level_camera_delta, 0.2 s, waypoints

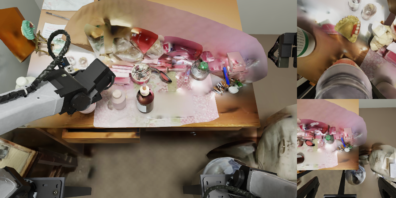R 330 396 275, 1 87 49, 100 -1 0, 93. L -194 637 275, -26 87 42, 87 1 50, 63. Camera 720, 3 92 39, 100 -3 0

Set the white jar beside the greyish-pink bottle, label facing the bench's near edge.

R500500500 L505474512502517499459
